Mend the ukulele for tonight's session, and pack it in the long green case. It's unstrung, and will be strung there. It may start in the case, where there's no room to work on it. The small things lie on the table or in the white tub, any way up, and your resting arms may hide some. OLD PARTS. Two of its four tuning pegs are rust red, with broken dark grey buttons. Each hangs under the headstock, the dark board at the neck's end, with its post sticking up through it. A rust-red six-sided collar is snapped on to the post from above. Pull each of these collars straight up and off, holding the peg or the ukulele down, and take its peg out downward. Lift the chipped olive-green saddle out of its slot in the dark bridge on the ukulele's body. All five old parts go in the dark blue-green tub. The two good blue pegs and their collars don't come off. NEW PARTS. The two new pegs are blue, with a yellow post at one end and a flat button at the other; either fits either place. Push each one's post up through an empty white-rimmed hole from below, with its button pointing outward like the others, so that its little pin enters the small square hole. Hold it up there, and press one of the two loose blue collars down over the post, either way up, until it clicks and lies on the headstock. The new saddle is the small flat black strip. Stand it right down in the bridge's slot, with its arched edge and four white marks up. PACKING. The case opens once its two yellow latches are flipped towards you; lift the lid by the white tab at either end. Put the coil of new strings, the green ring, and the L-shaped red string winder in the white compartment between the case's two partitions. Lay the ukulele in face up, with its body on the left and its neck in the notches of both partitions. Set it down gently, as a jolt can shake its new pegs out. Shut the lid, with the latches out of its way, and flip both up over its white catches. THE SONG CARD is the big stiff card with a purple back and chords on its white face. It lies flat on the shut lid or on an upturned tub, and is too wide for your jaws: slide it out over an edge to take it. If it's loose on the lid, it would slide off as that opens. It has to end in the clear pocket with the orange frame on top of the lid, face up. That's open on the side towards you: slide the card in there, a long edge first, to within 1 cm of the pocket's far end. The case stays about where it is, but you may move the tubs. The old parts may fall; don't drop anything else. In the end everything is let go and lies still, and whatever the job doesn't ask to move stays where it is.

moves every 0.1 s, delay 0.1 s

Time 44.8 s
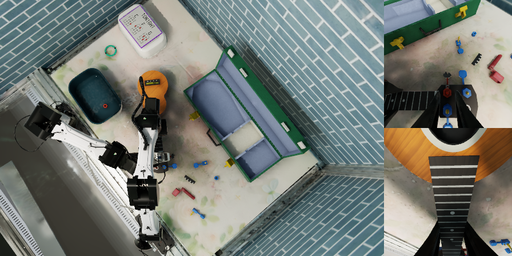C583 R464809285504600503599496514036 L468793254570571507508502400027

hold
hold
hold
L499502500
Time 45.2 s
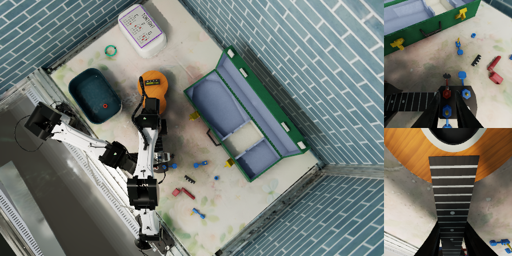C583 R464809285504600503599496514036 L469793254571571507508501400027

L498502500
L498508500
L498513501
L498517501
L497516502
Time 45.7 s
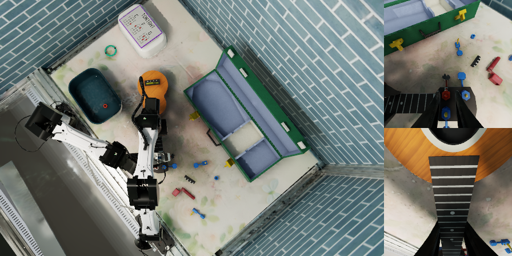C583 R464809285504600503599496514036 L469793254571570506508501400027

L497513502
L498511502
L498512501
L497515501
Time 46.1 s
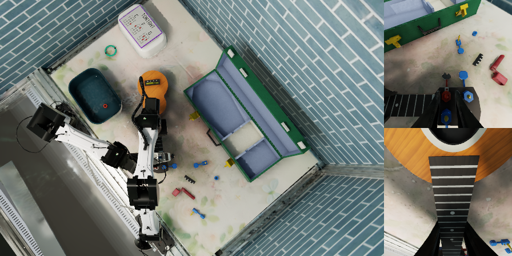C583 R464809285504600503599496514036 L469796254571570506508501400027

L497515502
L497512502
L497508501
L497505501
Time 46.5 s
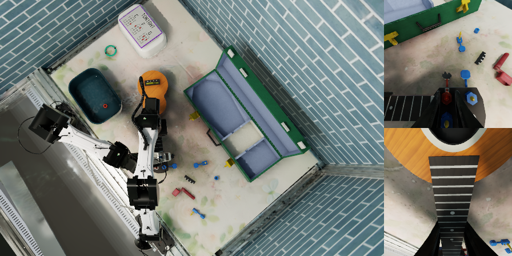C583 R464809285504600503599496514036 L469799254571570507508501400027

L496505501
L496506501
L496506501
L496505501
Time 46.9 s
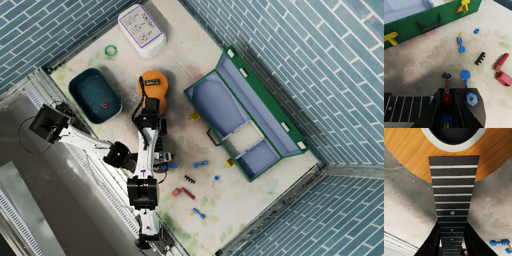C583 R464809285504600503599496514036 L469800254571570507508501400027

L498503500
L499501499
L499500499
hold
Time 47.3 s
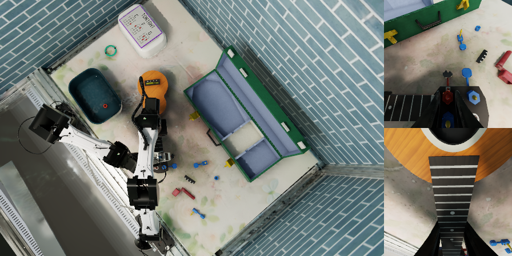C583 R464809285504600503599496514036 L469801255570571507508502400027

L500500500500500500473
L500500500500500500473
L500500500500500500485
L500500500500500500485
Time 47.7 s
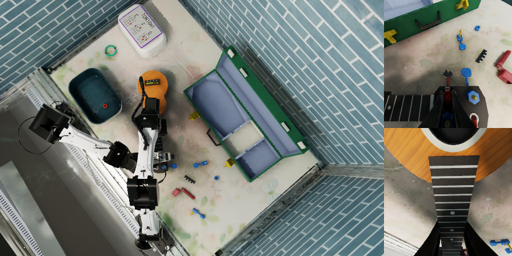C583 R464809285504600503599496514036 L469801255570571506508501400016

L500500500500500500485
L500496500
L500493500
L500489500500500499490
L500486500
L500481500500500497490
L500477500500500496490
L501469500501500491490
L502462499501499486490
L487457501501504487490
L473454504502508488490
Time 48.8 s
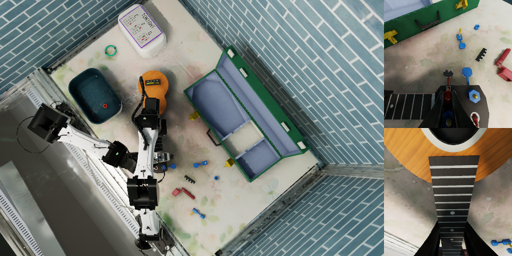C583 R463809285503600503599496512036 L467800255571570506506502400016

L455457508504515492490
L445468509506520497490
L439481513509524502490
L435491517512526505490
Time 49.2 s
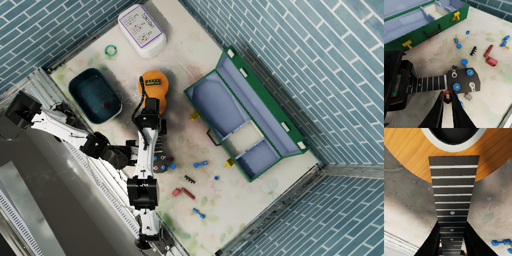C583 R463809285503600503599496512036 L453789260576564498493505400016

L436497526514528507490
L438501534516528509490
L443505544517526511490
L445509547517526513490
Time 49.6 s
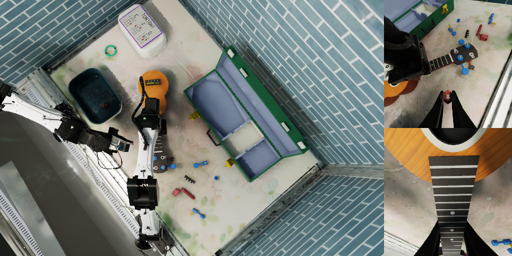C583 R463809285503600503599496512036 L435785270573568488470516406016

L445514549515523515490
L445517548513522517490
L445519543508519518490
L447518538504517518490
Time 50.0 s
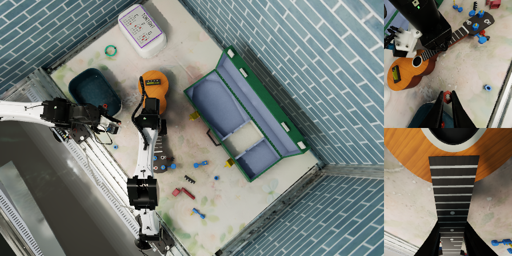C583 R463809285503600503599496512036 L421786292563577492459525412016

L452513531498515516490
L459507526494514512490
L467504519490514508490
L473504513487514505490
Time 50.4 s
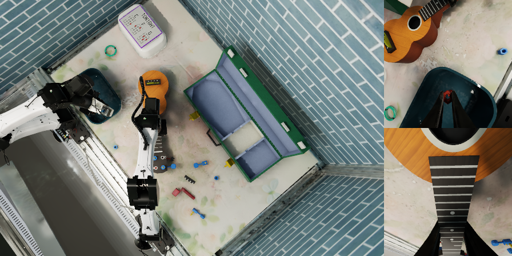C583 R463809285503600503599496512036 L406793309547588491456515412016

L482502504487514501490
L489500499487513499490
L496494493491511496490
L501490491495508495490
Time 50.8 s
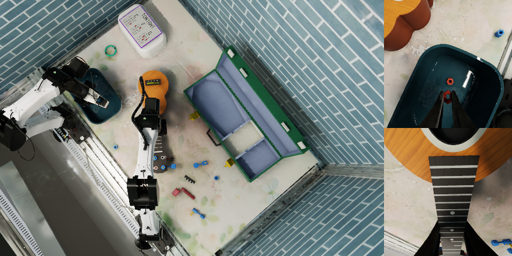C583 R463809285503600503599496512036 L399798316540589478450501414016

L503488489496505495490
L503489490496503497490
L503489491496502497490
L503489491496501497490
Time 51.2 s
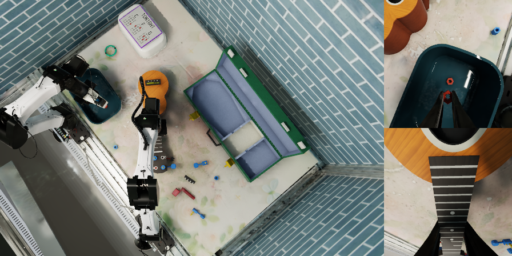C583 R463809285503600503599496512036 L399798315540588475446501416016

L502491492496501498490
L501494493497500499490
L500497496
L500499498
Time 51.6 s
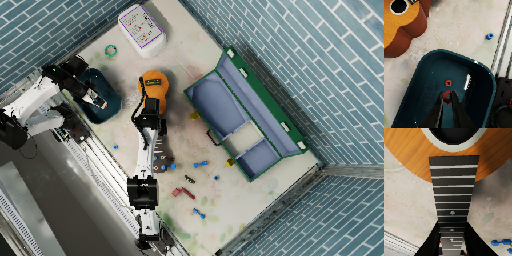C583 R463809285503600503599496512036 L400795314542587473445500416016

hold
hold
hold
L500500501500500500514
L500500501500500500508
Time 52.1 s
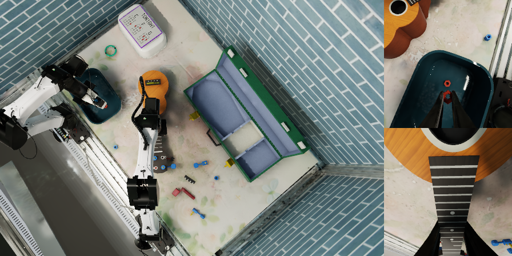C583 R463809285503600503599496512036 L400795313542586472445499416017

L500501501500500500507
hold
hold
hold
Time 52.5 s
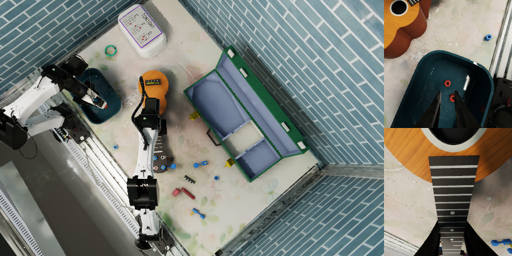C583 R463809285503600503599496512036 L400795313542586472445500416025

hold
L513498508497496506500
L527495516494493511500
L545492527493486517500
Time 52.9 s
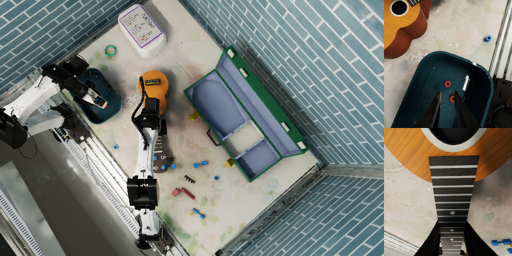C583 R463809285503600503599496512036 L402794314540586470445497416025

L553494535494478522500
L560495538497472524500
L563497538499467525500
L564499536504466524500
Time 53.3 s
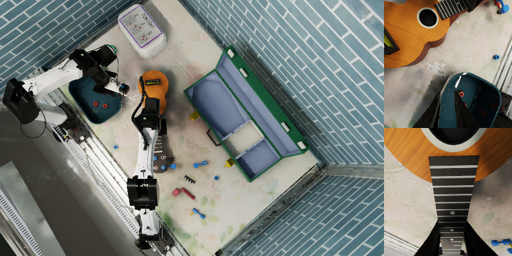C583 R463809285503600503599496512036 L422791323528590467459481411025

L563501533508466524500
L557501528514469521500
L551502525518471518500
L535504520518475515500
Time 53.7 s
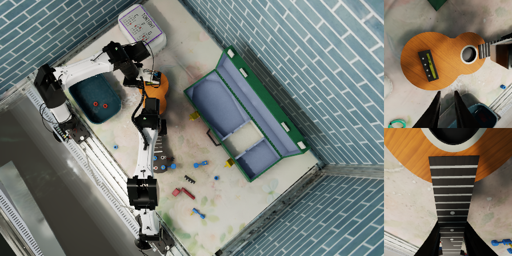C583 R463809285503600503599496512036 L448790332519596480487482402025

L524506519517479512500
L508506516513485509500
L499505513510490507500
L495503510507494505500
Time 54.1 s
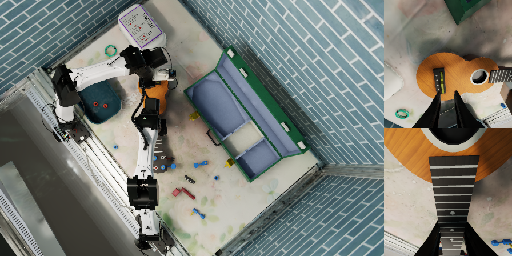C583 R463809285503600503599496512036 L458791334512599494504493400025

L496502509506496504500
L498502507505498503500
L499502507505498502500
L499502505504499502500
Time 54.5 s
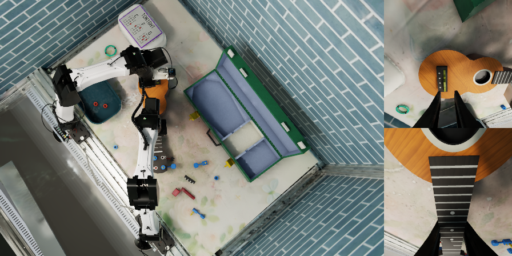C583 R463809285503600503599496512036 L457791335510599497508496400025

L499502503
L500502502
hold
hold
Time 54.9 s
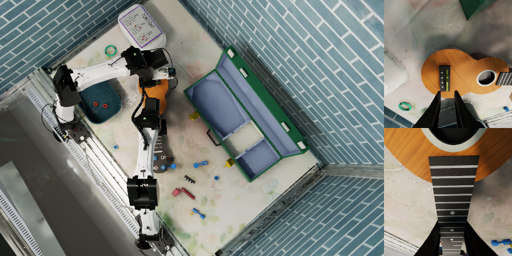C583 R463809285503600503599496512036 L457791336508600500509499400025

hold
hold
L501505500
L501510500
L500513500499501499500
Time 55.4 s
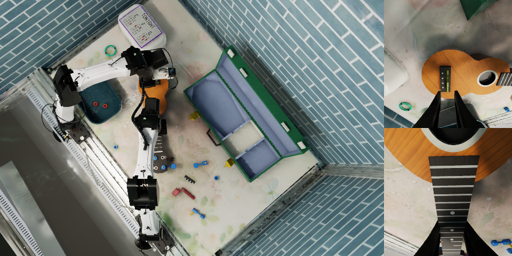C583 R463809285503600503599496513036 L457791336509600500509499400025

L498514499
L497514499
L497513499
L496515499499502501500
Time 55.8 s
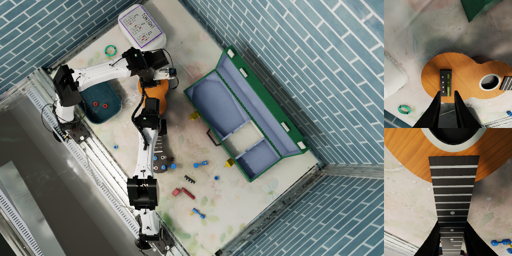C583 R463809285503600503599496513036 L458793337510600501509500400025

L495516499499502502500
L496515499
L497512499
L496510499
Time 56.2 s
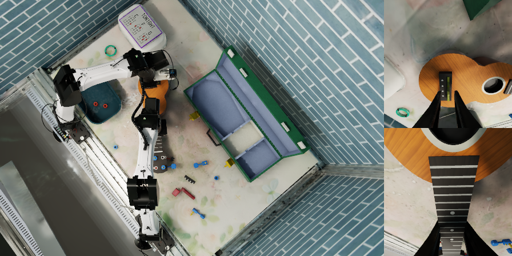C583 R463809285503600503599496513036 L458796337510600501508500400025

L495508499
L495507498
L494507498498502502500
L494507498498502502500
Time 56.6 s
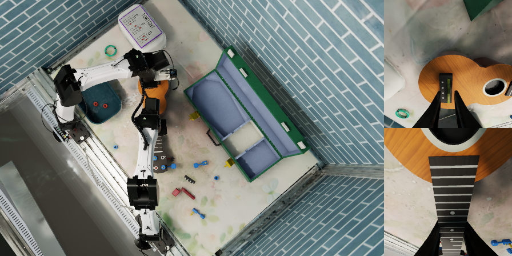C583 R463809285503600503599496513036 L458797337510600501508500400025

L495505498
L497503499
L499502499
hold
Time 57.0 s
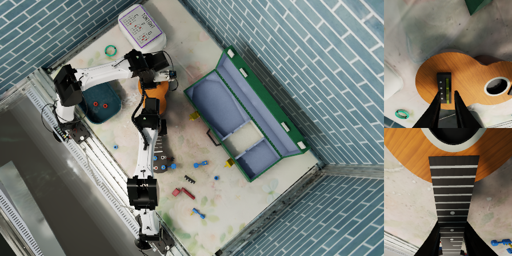C583 R463809285503600503599496513036 L457798336508600500506500400025

hold
hold
hold
hold
L500500500500500500475
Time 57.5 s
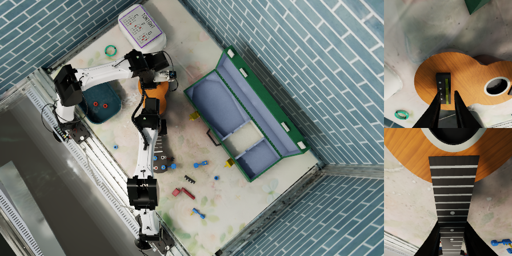C583 R463809285503600503599496513036 L457798336508600499506499400025

L499500500500500500475
L500500500500500500492
L499500500
hold
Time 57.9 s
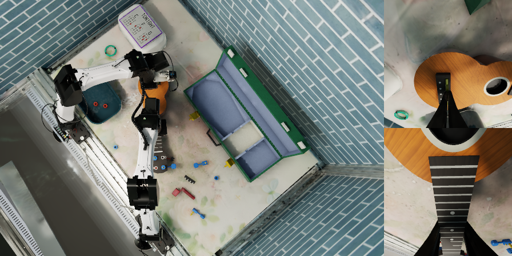C583 R463809285503600503599496513036 L457798336508600499506499400004

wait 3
L500495500
L499491500
L500486500
L500480500
L501472501
L502467501
L485472494500500500497
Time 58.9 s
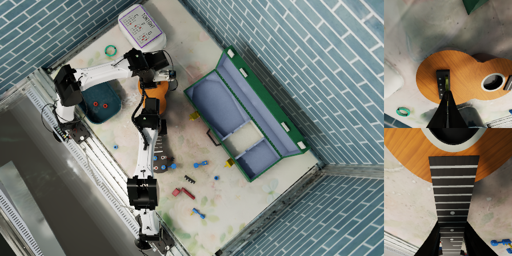C583 R463809285503600503599496513036 L457795336507600499506499400004

L467479487499500501497
L445486479499500502497
L436484476500500500497
L434485475501500498497
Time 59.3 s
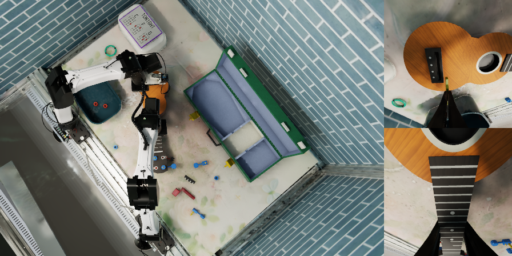C583 R463809285503600503599496513036 L444794331501600496505496400004

L436490476502500496497
L437496476502500495497
L438500477503499494497
L446500480504499493497
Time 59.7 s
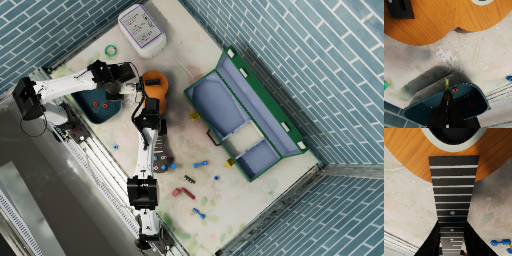C583 R463809285503600503599496513036 L419794321500600495505495400004

L452500482504499492497
L465500488504499492497
L474500491503499493497
L488498496502499496497
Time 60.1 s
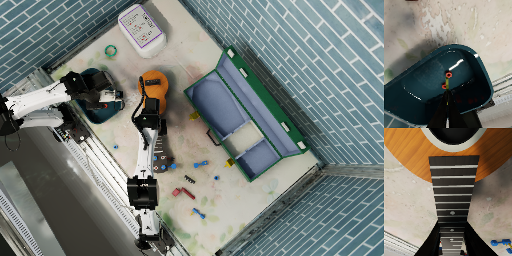C583 R463809285503600503599496513036 L402796314506600498506498400004

L496496499
L501496501
L501496501
L501496501
L501496501
L501496501
L501496501
L501496501
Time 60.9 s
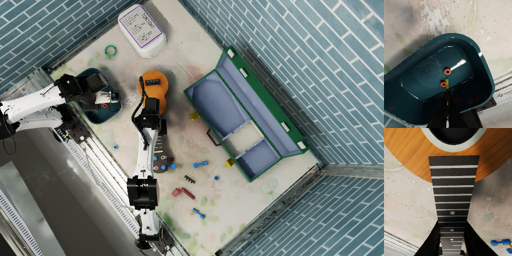C583 R463809285503600503599496513036 L400796313507600499506498400004

L502496501
L502496501
L503496501
L503497501
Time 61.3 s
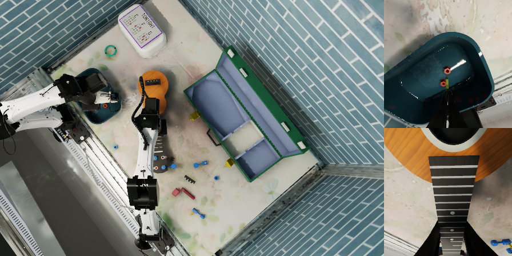C583 R463809285503600503599496513036 L399796313507600499506499400004

L502498501
hold
hold
hold
R500500500500500500514 L500500500500500499531
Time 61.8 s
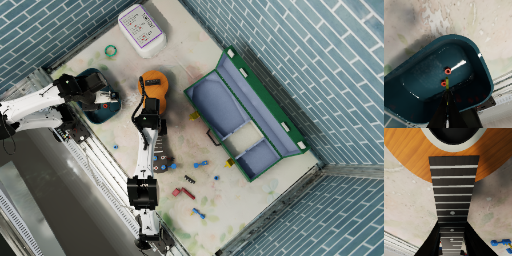C583 R463809285503600503599496513036 L400795313508600499506499400004

R500500500500500500513 L500500500500500499531
R500500500500500500512 L500500500500500500521
R500497501
R500497502
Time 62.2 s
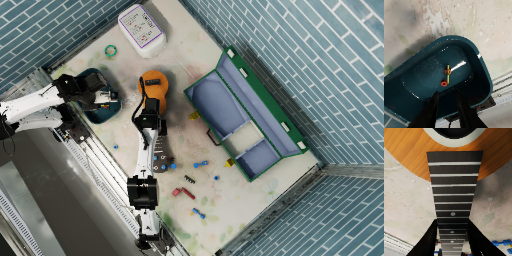C583 R463809285503600503599496513048 L400795313509600500506499400033

R500497502
R500486501 L506498488502503496500
R500474501 L512495476503505492500
R500464502 L519492461504509487500
R500460500 L520493454503509485500
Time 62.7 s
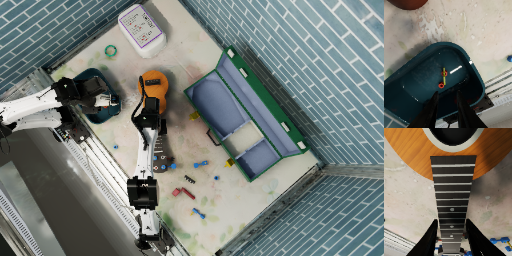C583 R463806286503600504599496513048 L403793309515599501500501400033

R505469490498509501500 L521498448501508485500
R509479480496519501500 L524500447500506485500
R514488472495531502500 L528503446499503484500
R518489469496540502500 L531504446498501483500
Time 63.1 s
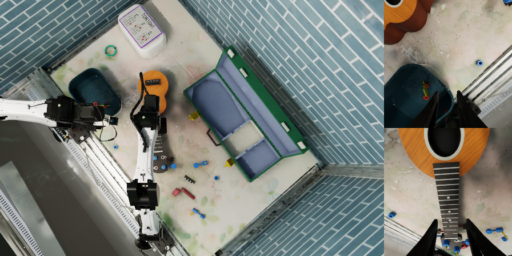C583 R465800285504600502600496505048 L408790290529595497481502402033

R520490469497547502500 L535507446497497483500
R520492471498551502500 L538508446496494483500
R519496473498554503500 L541509446495490484500
R518499474497556503500 L543509446494487483500
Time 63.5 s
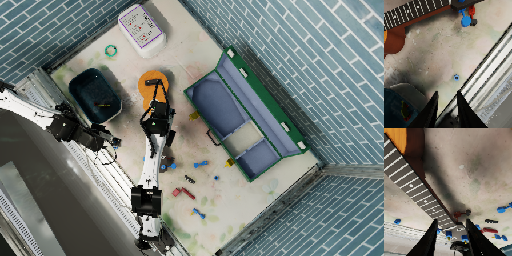C583 R472800273503600494593495462048 L415793270539592492475503403033

R518500476497557503500 L546507449493484483500
R518500477496557502500 L550504449492483482500
R517501478495555502500 L555501453491482481500
R516501479495554502500 L557500455492482481500
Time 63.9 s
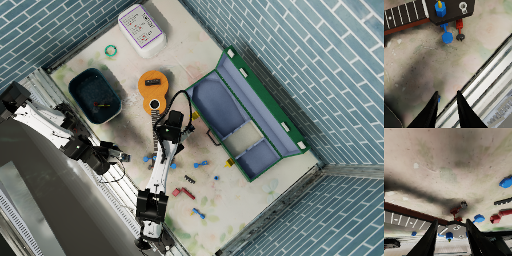C583 R478803264497599487560492420048 L424801255546589495484503401033

R514502480495549502500 L554502465494483482500
R511502481495545501500 L552504472496484483500
R508499486496536500500 L544503484499486484500
R505498489497529500500 L538502491501488486500
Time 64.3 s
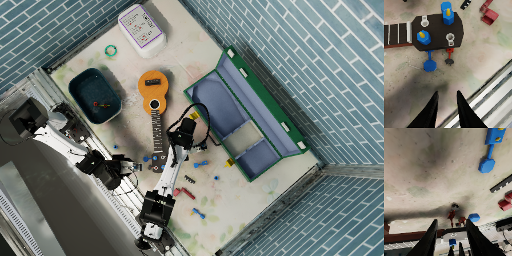C583 R483806257489598483517485403048 L438805244555583500499501400033

R501495493499519500500 L526497496501491488500
R498494496500511500500 L517494498501494490500
R497492498501506500500 L511492500500496492500
R497492498502504500500 L509494500501497493500
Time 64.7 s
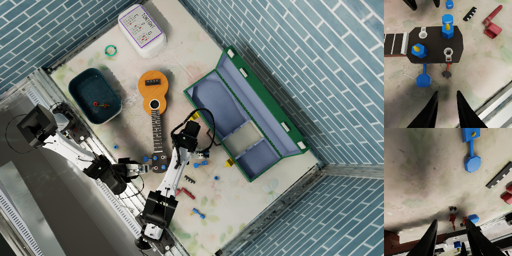C583 R484807255486598483499482402048 L444807243560580504506501400033

R497492498501503500500 L508494500501498494500
R497492497 L507495500501498495500
R498493498 L505496499501499496500
R498496497 L503498499
